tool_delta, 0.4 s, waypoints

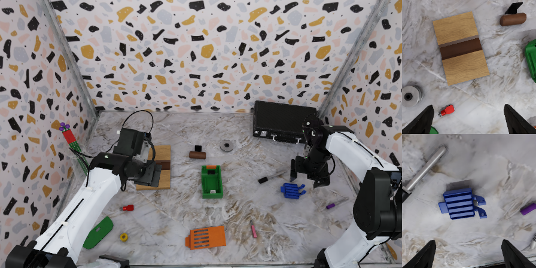R 389 740 442, 2 100 -1, 96 -2 -27, 79. L -166 681 425, 9 86 51, 99 0 -17, 88. Camera 848, 2 75 66, 100 -3 0

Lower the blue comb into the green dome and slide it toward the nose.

R507510493501501414501 L500500500499500500500
